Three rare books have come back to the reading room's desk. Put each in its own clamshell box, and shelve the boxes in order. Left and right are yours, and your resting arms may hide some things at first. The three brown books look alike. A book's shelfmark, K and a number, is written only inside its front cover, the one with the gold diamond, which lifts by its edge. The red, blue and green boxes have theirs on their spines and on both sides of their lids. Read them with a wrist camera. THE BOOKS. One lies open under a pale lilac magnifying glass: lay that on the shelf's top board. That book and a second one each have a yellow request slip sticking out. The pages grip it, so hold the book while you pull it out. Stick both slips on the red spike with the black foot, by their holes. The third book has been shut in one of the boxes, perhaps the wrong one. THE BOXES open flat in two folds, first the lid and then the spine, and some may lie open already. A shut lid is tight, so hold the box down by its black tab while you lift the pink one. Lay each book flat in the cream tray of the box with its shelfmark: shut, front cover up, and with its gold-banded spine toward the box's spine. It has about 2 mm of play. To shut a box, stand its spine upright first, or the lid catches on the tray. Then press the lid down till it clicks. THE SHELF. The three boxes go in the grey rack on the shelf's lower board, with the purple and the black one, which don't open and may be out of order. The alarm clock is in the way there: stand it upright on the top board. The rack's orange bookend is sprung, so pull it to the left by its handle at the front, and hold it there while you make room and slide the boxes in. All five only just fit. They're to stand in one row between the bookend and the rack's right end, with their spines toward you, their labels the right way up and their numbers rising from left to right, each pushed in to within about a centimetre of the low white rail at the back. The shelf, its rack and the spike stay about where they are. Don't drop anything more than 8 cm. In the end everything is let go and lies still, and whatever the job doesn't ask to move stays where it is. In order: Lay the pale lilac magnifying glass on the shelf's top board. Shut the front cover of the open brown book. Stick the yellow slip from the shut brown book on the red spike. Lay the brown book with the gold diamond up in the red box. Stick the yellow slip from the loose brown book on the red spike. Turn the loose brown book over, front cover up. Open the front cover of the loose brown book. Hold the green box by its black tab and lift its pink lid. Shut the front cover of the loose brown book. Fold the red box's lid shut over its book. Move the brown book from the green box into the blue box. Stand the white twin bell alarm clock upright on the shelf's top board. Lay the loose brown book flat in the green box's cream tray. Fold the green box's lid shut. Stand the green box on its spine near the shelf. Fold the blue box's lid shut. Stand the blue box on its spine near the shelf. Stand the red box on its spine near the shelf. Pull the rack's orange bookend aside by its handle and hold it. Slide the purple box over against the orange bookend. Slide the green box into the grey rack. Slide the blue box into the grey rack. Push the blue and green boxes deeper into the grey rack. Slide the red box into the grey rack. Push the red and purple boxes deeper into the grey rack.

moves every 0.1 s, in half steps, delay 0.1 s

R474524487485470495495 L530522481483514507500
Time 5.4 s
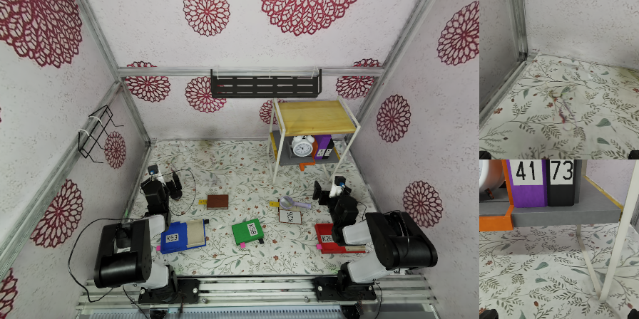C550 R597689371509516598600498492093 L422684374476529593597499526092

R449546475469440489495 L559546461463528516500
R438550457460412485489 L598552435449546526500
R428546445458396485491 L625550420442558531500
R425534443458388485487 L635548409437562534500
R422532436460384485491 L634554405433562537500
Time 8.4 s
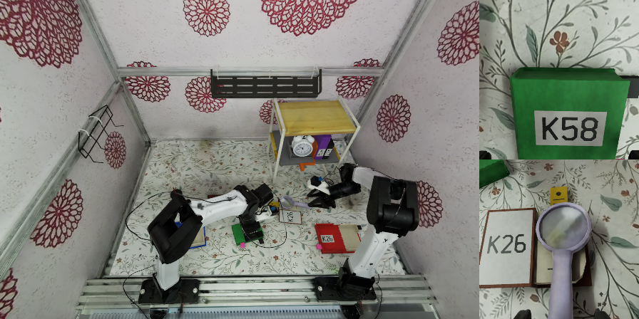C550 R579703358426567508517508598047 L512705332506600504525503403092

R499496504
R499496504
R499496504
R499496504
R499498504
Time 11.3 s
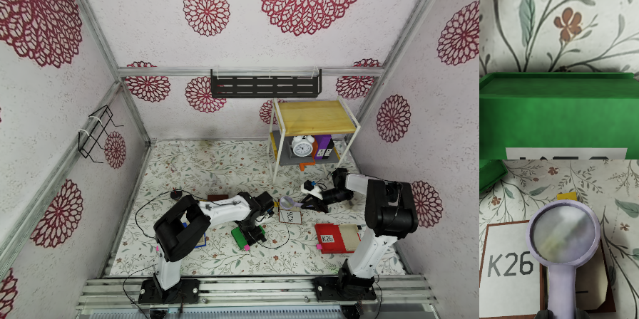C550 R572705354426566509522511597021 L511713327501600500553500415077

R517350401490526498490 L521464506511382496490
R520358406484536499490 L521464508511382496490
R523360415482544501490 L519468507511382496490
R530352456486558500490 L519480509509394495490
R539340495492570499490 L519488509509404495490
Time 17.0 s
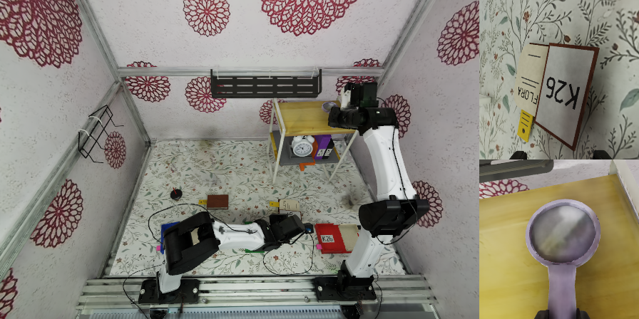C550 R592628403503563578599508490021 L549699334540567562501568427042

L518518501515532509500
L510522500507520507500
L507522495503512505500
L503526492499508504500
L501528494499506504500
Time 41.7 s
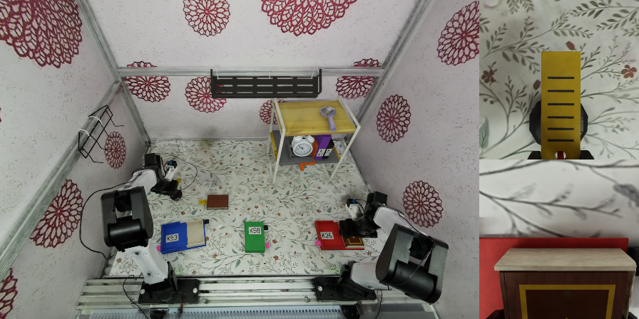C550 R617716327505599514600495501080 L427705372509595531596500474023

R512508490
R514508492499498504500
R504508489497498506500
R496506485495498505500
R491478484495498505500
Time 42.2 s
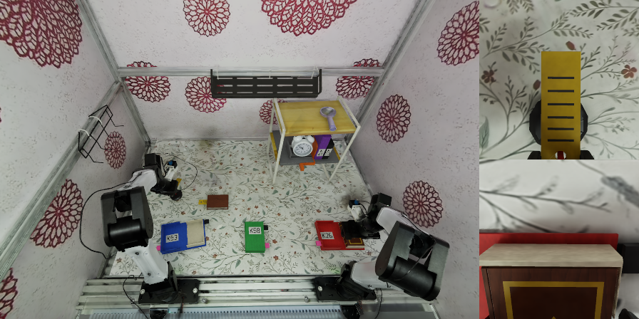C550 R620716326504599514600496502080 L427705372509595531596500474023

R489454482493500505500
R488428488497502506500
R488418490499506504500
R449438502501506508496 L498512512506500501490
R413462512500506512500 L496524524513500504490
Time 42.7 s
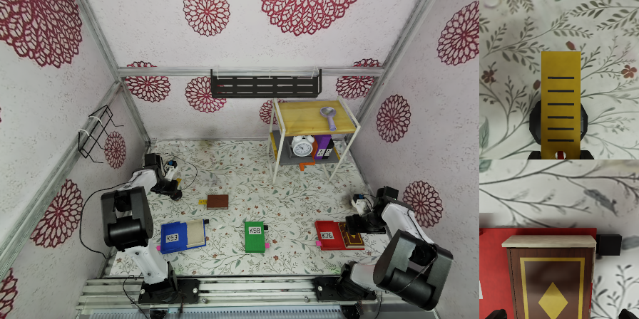C550 R619703328505599516600495500079 L427704372508595532596500474023

R368484522499502518492 L496538522513500504490
R352490534501504520494 L498554510508500501490
R343490540503504521491 L500548498
R344488547505506521494 L501534492498500500490
R344492547503506521491 L502522486496500499521
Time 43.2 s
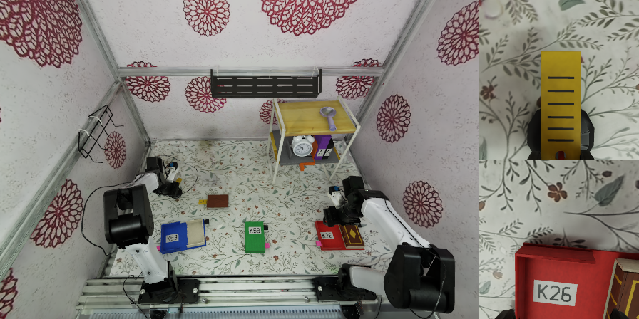C550 R593701334496599516599502510068 L426709375507593537596503474023

R346494549503506521494 L503518482492500499521
R343494551505504521491 L504496476490500498515
R343492551505502521494 L507472471488500498500
R341492550505500521491 L507440473490502498500
R341492550503500521494 L506410479496504499500
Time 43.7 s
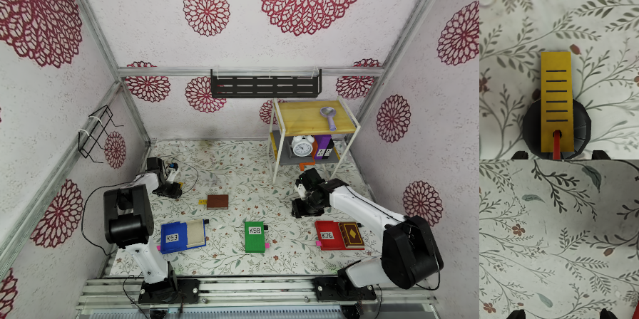C550 R558700343485598515598513518052 L427708373508594532596501474042

R343492551503498521492 L513396482500518500500
R344494549501496520494 L524400478500530498500
R344494545501496518491 L548434468501562496500
R345496541499494518494 L568464457499586496500
R347498539499494518492 L579488451499604496500
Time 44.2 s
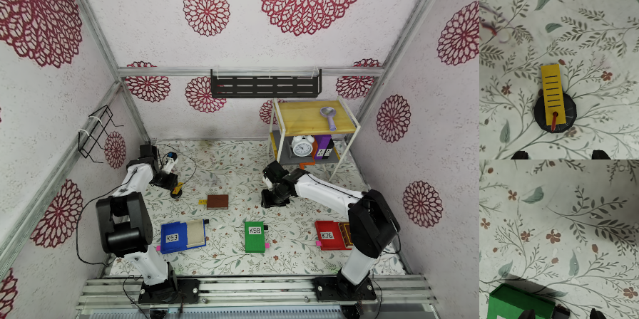C550 R529699352475596515595521524040 L429692374512593535591503459042

R349500539497492516494 L583496455501610494500
R351500540499492516491 L582510459503612494500
R354500538498492514494 L582530461501614494500
R375510532500492514495 L580554459499612494500
R396518529500494512500 L576564460499608494500
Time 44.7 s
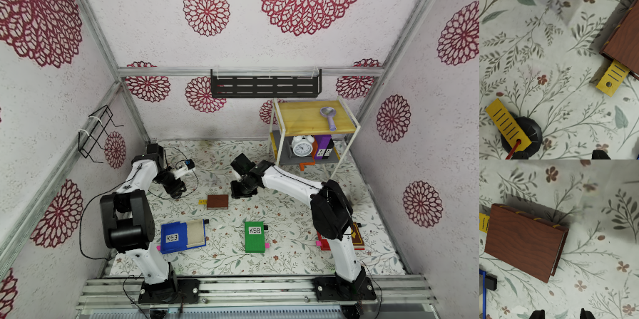C550 R494698363462591516589532532027 L443693370532593520542505409042

R445544513497496506500 L567564467501590494500
R477560504 L559560476501576492500
R498550498 L544554479497548491500
R500536498 L532554479493526491500
R498524500 L521536483495510493500
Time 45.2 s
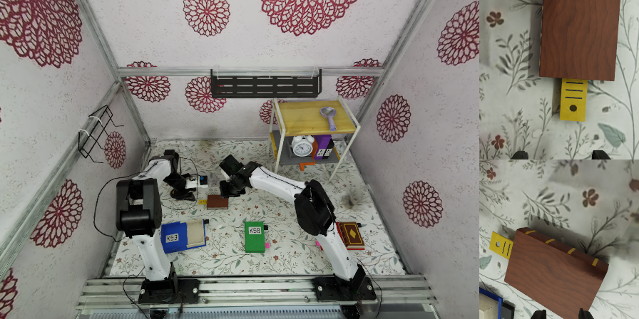C550 R487703364461591514589533532026 L453705368537593505501505400042

R498522500 L516524480495504493500
R500522498 L514516480493504493500
R501524496 L512512480491502492500
R501520496 L510512477491502492500
R500514500 L510512477491502492500
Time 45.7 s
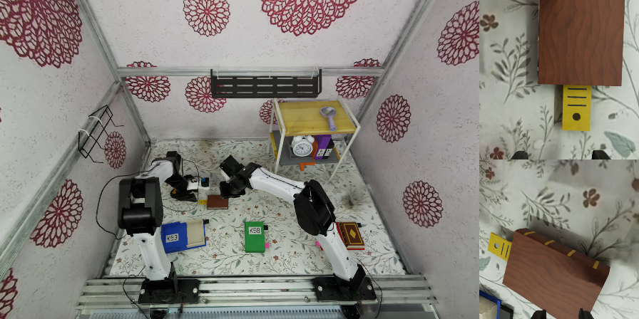C550 R487705364460591514588534533026 L453706369537593506500506400042

R500508500 L510512477491502492500
L507508483493502495500
L504504489494500497500
L501502492
L499500494
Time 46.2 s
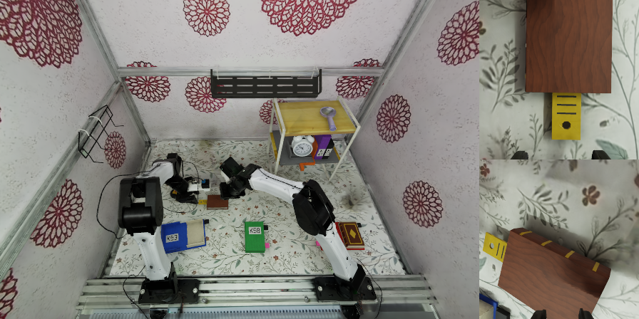C550 R487706364460591514588534533026 L455708367540591503499503400042

L499500496
hold
hold
hold
hold
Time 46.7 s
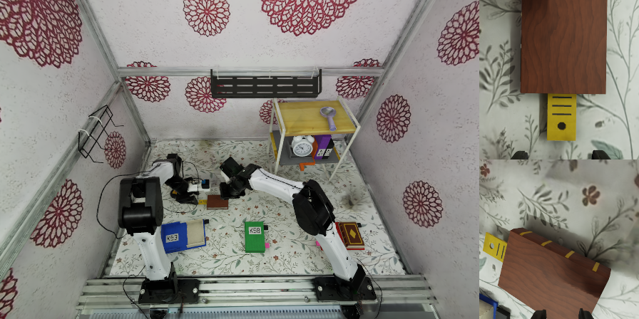C550 R487706364460591514588534533026 L455708366540591502499502400042

R498514502502502500482
R495528503502502500481
R498538500502502500485
R500540500500502498500
R505540495499502494500 L505522505502500500495
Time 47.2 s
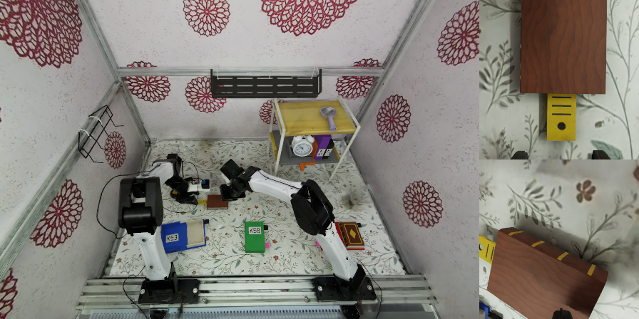C550 R488710363460591513588534532000 L455708366540591502499502400042

R510536491495500491500 L510542510506502501495
R514540488494500489500 L513550504504502501500
R519550483492500486500 L513544504502502500500
R524560480491500484500 L509522510
R531572475489500482500 L504508515506500501500
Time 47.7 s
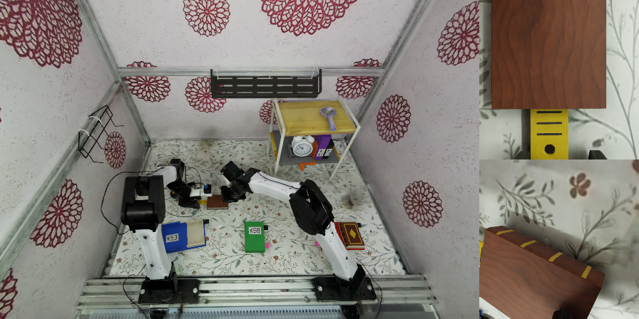C550 R488712363460591513589534531000 L456716364541591499498500400038

R535582471486500477500 L502500512
R540592468484502475500 L502500511
R544600465482502473500 L502500511
R547608463481502470500 L503500509
R547608463481502470500 L501500508
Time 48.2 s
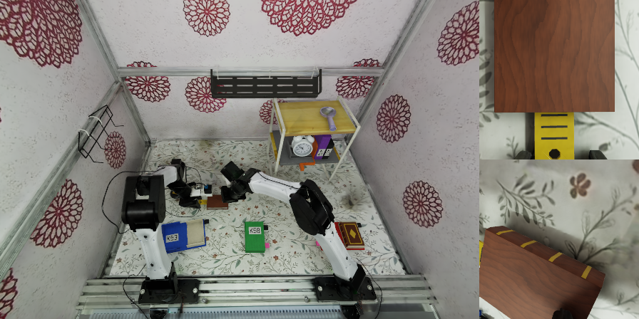C550 R488712363460591513589534531000 L457716365541591500498501400038

R547608463481500470500 L501500506
R547608463481500470500 L500500502
R547608463481502470500
R547608463481502470500
R547608463481502470500
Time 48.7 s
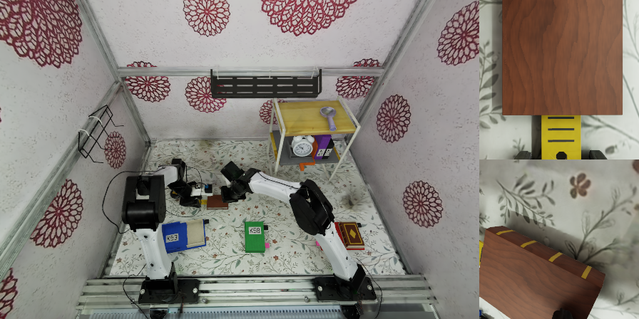C550 R488712363460591513589534531000 L457716366541591501498502400038

R547608463481500470500
R547608463481500470500
R547608463481502470500 L498500500500500500477
R547608463481502470500 L498500500500500500477
R547608463481502470500 L496500499500500502487
R547608463481502470500 L494500499499500504492
R547608463481500470500 L484504499500500510492
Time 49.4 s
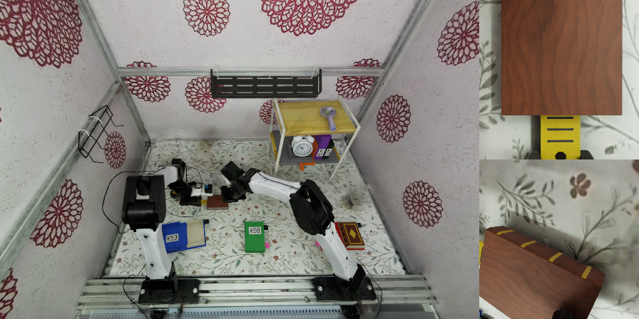C550 R488712363460591513589534531000 L457716366540591501498502400023

R547608463481500470500 L472506497499500518492
R547608463481502470500 L462506498499502520490
R547608463481502470500 L454504496499502520490
R547608463481502470500 L446502495499502518490
R547608463481500470500 L436502495499502518490
R547608463481500470500 L429502498499500518490
R547608463481502470500 L431500500499500518490
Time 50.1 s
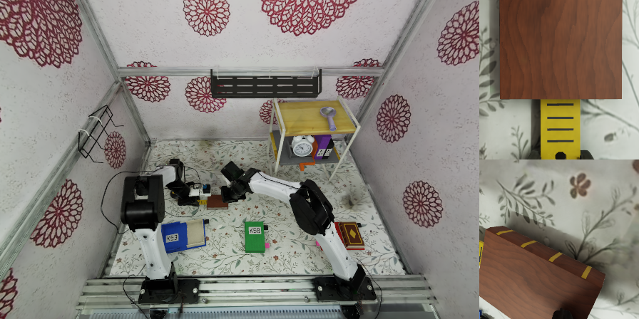C550 R488712363460591513589535531000 L454716366539592501498502400023

R547608463481502470500 L445502501499500518490
R547608463481502470500 L459502501499502516490
R547608463481502470500 L469504501500502514490
R547608463481500470500 L473504502500502514490
R547608463481500470500 L473504502500502512490
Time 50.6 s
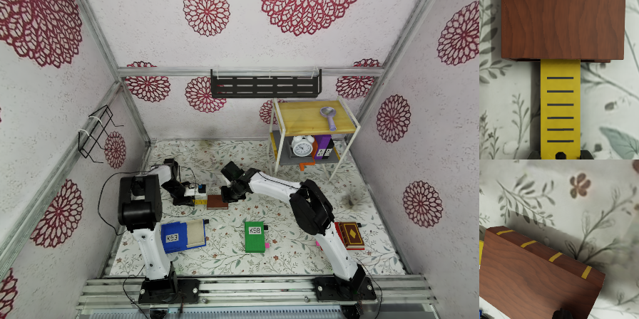C550 R488712363460591513589535531000 L449716366537593501499502400023

R547608463481502470500 L473504502500502512490
R547608463481502470500 L476504500500502512490
R547608463481502470500 L484502499501502506490
R547608463481500470500
R547608463481500470500 L506498501
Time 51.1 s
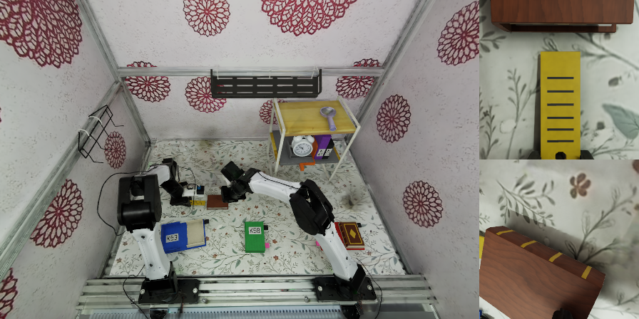C550 R488712363460591513589535531000 L445716366530595501498502400023

R547608463481502470500 L506498501
R547608463481502470500 L506498501
R547608463481502470500 L506498501
R547608463481500470500 L506498501
R547608463481500470500 L506498501
R547608463481502470500 L506498501
R547608463481502470500 L506498501
R547608463481502470500 L506498501
R547608463481500470500 L506498501
R547608463481500470500 L506498501
R547608463481502470500 L504498501
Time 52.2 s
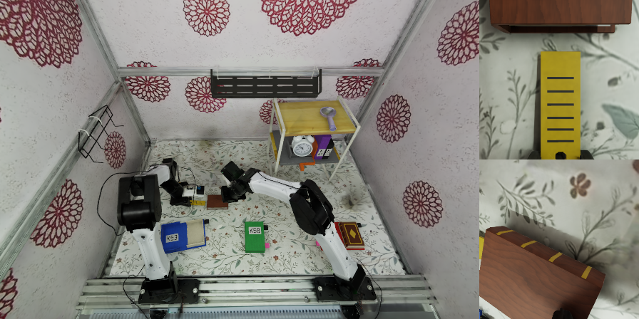C550 R488712363460591513588535531000 L445716366530595501497502400023

R547608463481502470500
R547608463481502470500
R547608463481500470500
R547608463481500470500
R535580471486500477500 L502468490494498501490
R523550482492500486500 L503436480488496500490
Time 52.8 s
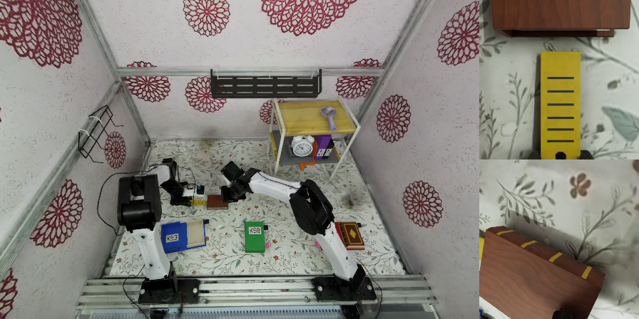C550 R488712363460591513588535531000 L446716366531595501497502400023

R516522491500496488500 L495400493492482499490
R508492501510492491500 L487374504498466500490
R504474501527474482514 L468386523506434499490
R500456498547458472506 L447410538511406498490
R495450495565446464500 L433444537507388495490
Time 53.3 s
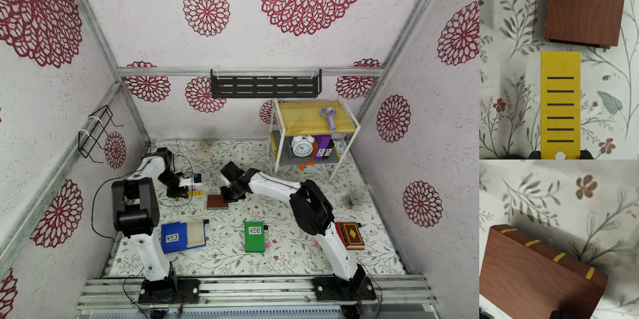C550 R487712363461591515587531538006 L443700368531595506515502401023

R490444496573440464500 L428464543507382493490
R485440495579434467508 L430472541507386493490
R482438499583432467508 L430470543511390496490
R479438505584432470510 L440482541512410500490
R472436507586432472506 L449496536514428502490
